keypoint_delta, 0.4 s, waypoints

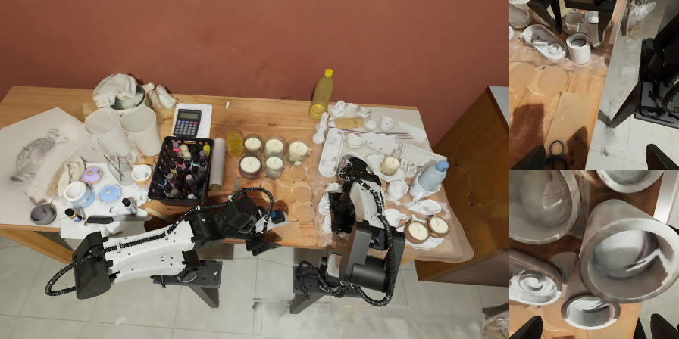R 274 896 358, -7 100 -2, -7 -2 -100, 86. L 65 823 289, 77 62 14, 18 0 -98, 79. Camera 968, 1 85 52, 100 -1 0

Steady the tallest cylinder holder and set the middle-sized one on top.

R497529504498500504497501495 L500500500499500504501500496
